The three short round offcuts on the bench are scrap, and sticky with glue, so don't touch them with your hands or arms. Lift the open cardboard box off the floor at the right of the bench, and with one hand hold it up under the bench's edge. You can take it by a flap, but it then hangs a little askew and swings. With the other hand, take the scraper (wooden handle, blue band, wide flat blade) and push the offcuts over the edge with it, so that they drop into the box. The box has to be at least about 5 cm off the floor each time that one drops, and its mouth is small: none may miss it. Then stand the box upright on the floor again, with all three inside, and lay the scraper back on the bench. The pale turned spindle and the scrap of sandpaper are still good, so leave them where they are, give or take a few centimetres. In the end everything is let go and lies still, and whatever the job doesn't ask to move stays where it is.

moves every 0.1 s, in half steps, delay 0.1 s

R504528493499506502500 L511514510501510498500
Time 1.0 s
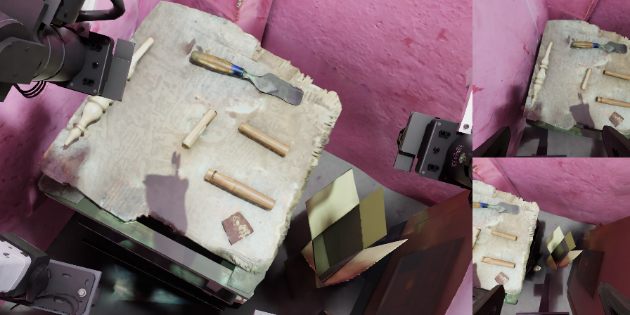C571 R580638300504588547598506482093 L471638327508589545597504475092

R511556485497512505500 L521528519503522495500
R516592471494522508491 L536548530502540493494
R523606459496530507491 L544556536504552491494
R525620453494536510490 L558570541505568488492
R527628452492538510494 L569584547505580488495
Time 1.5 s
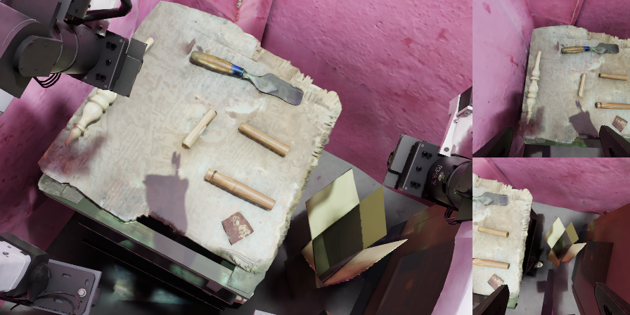C571 R583659295504591541595510470081 L477647335523585547590500456085

R527630452492538510491 L576596549503588489492
R528632454492538510493 L580600548505592486494
R528630454492538510491 L582594548506594484492
R528630454490538511494 L581590546508596482494
R527632452490538511491 L582586548511596479492
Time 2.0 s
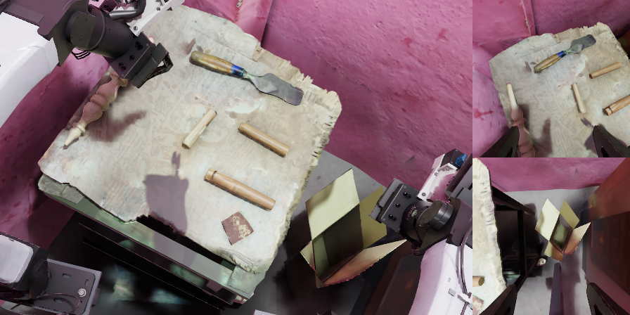C571 R587689287505594534585514448067 L490671348549583527555495417072

R527638452488538511493 L584572557516594473494
R527642450487538514491 L587556567521592470492
R525640453487536514494 L585552570523592468494
R524640455488532511494 L577550563521586470493
R522642457490526509500 L571546561523578468500
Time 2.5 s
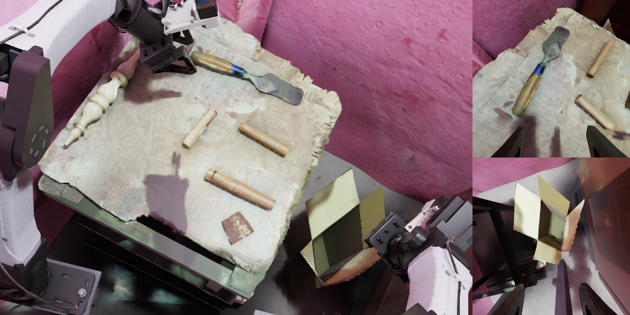C571 R593719279505596527569516430053 L502691359564577493502489401060

R519642460490518509500 L560532551525564469500
R518640465491512506500 L552520543524554471500
R514618472493506506500 L537502526519536479500
R508598475495502503500 L529492516518522481500
R507556486 L520484505511512487500
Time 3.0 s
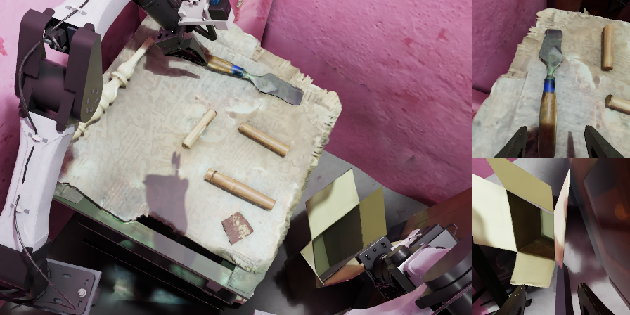C571 R597747274505597524561516423052 L508700368568571479472499404058

R504524493 L517482504505506488500
R510502500 L517484504504504491500
R513500503 L515490501502504491500
R513500503 L512494499500502494500
R513500501 L508498498
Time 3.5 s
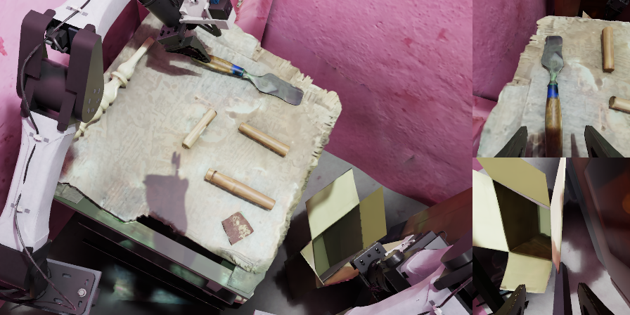C571 R596750273504597523562516423052 L510697368570568480470503405058

R511500501
R509500502
R507500504
R507498504
R505498503
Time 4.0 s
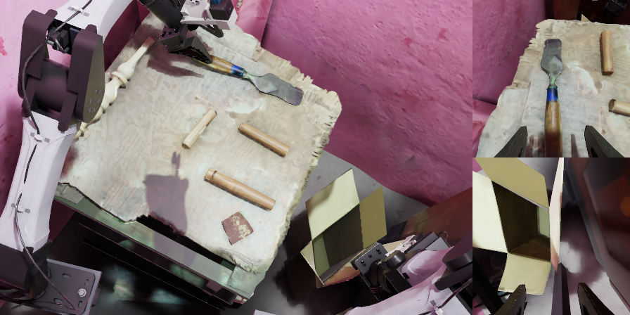C571 R597750273504597523562515423052 L510698368571568479469503405058

hold
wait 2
R513520509 L504522499
R523542517500498500500 L510544498
R521564518 L512566489497498503495
R512572514 L511578479491496504495
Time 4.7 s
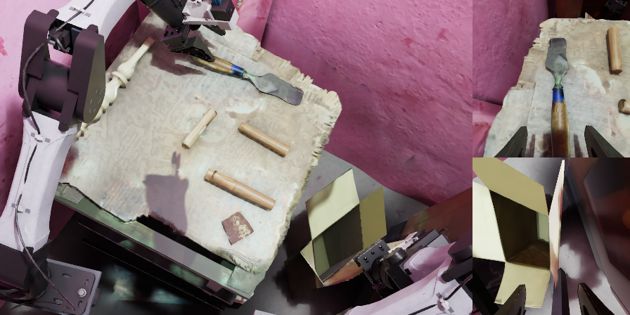C571 R601756276506597524563515424052 L512701369572567482469507405056

R502570510 L509570477489496505491
R498568509 L505558480489496505493
R495542505 L500540484491498504500
R492520502 L496530484491498504500
R492504502 L495522487491498504500
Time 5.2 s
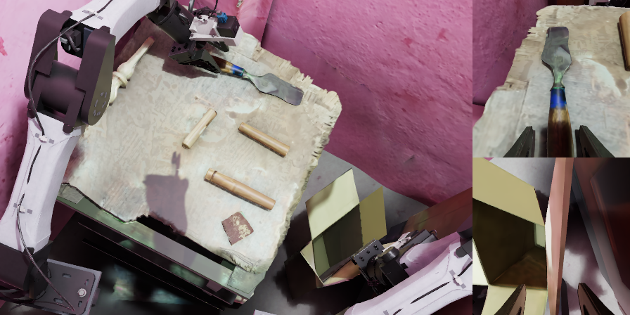C571 R602767277505597523563515424052 L514709368572567481470506405047

R493502504 L495520489493498504500
R492502502 L495518489493498504500
R490502502 L495518489495498503500
R492502502 L496514491495500503500
R492502500 L496508493
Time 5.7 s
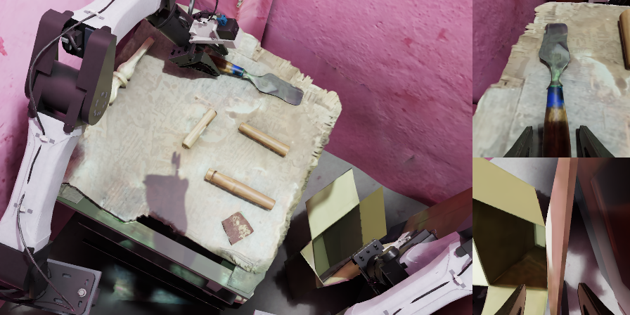C571 R602767277505597523563515424052 L514711367571568480471503404047

R496502499
R496502499
hold
hold
hold
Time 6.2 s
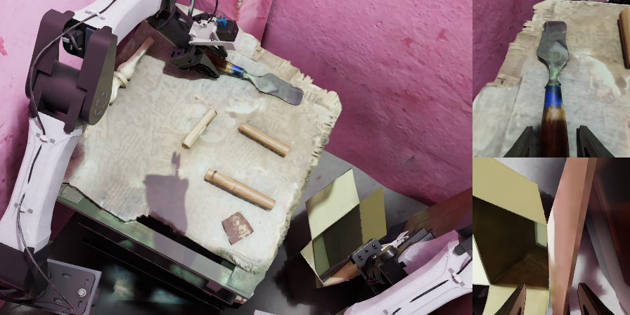C571 R602767277504597523563515424052 L514712367571568480471502404047

hold
hold
R498498500500500502479 L500498502502500500483
R495498503500500502479 L500498502502500500483
R493496506502500501472 L500498502502500500482
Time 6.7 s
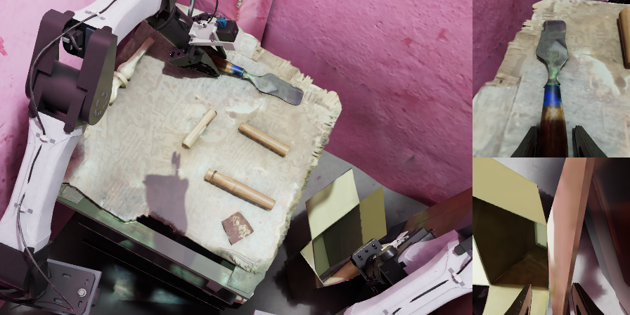C571 R602767277504597523563515424032 L514712366571568480471502404031

R493494506503498503481 L500498500500500500489
R495496503503500503479 L500498500500500500474
R495496503502500501488 L500498502502500500475
R496496501 L500498502502500500475
R496496501
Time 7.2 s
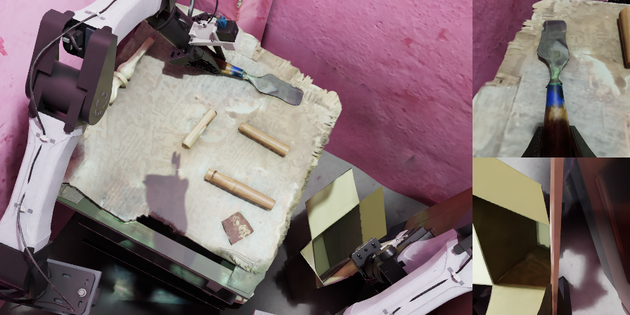C571 R601767278504597524562516424002 L514712366571568480471502404026

R496496501
R492472502502494501499 L500468500
R491448504503488503499 L500436500
R495424512505476503499 L487392497511504512490
R497412519510464500499 L478352501529510518490
R500414527514454499499 L460334496547518532490
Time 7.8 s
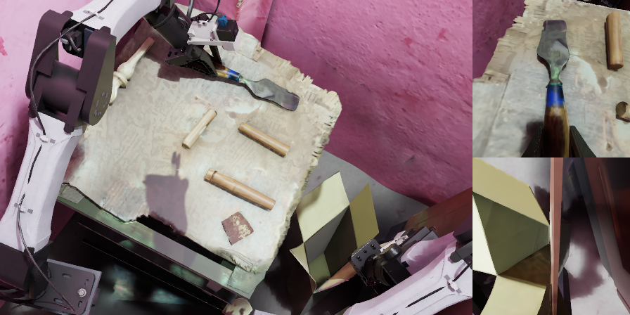C571 R597759276497598521567518428002 L510707362562574473469492405026

R498418527516448498499 L445322495563524540490
R492420527517446502499 L434330490569528547490
R487418530517446504499 L422350484567530553490
R481418538520454505499 L422374486561526555490
R483420549524462504499 L424390492556524552490
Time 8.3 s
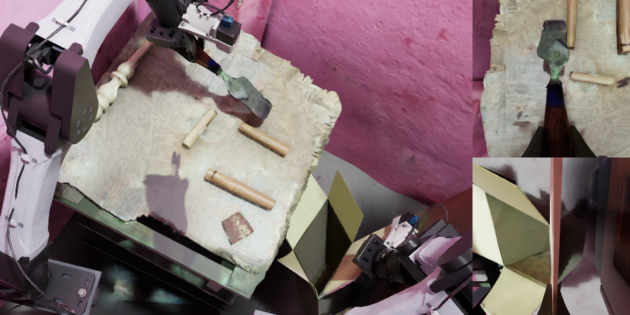C571 R592744277483596522583526450002 L498680355531594490452507413026

R480426561526474506499 L444434499546516538490
R473430564525482508499 L462470503537512526490
R468434562523488511499 L473488500522506515490
R465436560524494513499 L481488499513502509490
R483450549520498507499 L488478503511500503490
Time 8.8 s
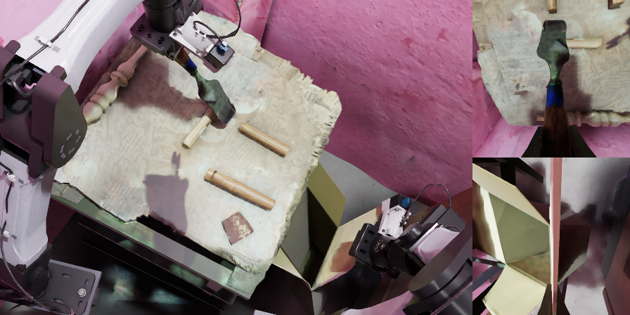C571 R584734283473593526586536463002 L491677354512599503442510419026

R497464540516502504499 L495470503512500499490
R507476527511502503499 L496470501510500498490
R508478525511502501499 L498470500509500496490
R510478524510502500499 L498472500509500496490
R511478526510502500499 L498480500505500497490
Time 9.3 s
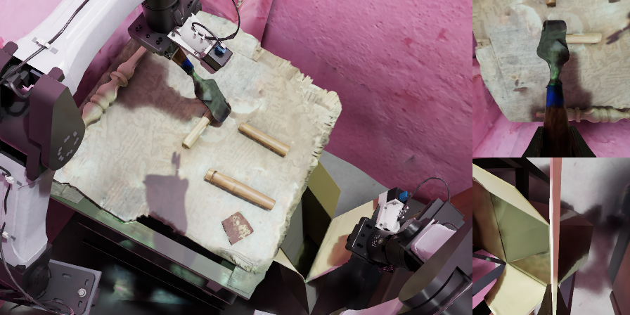C571 R582732286471591529585538464002 L491675354512599507442513419026

R510482522510500500499 L498492500
R506488515508500500499
R501494506
hold
hold
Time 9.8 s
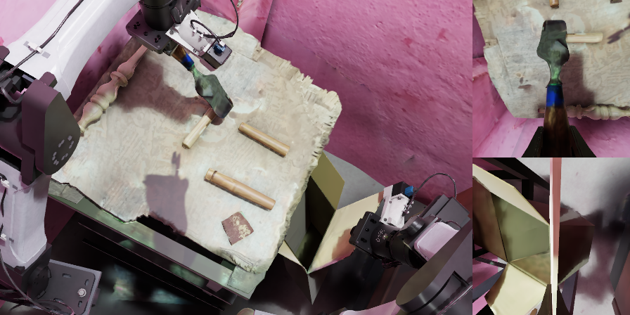C571 R583730289471590533585540465002 L491673354513599509442515420026

L500504502
L501504504
L500502502
hold
L503502503
L503502503
L503504503
L502506501
L502506500
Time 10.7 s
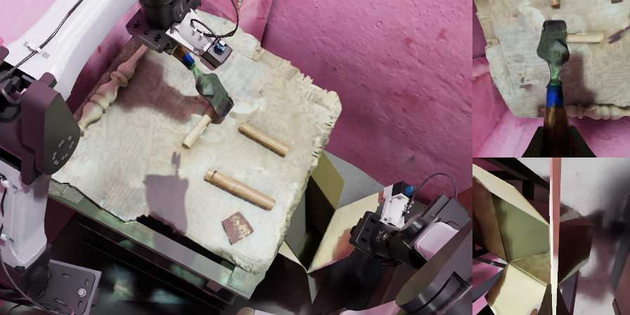C571 R583730289471590534585540465002 L491673354513599509442515420026

L500504500
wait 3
L504518499
L507536496
L511544487
L514540472
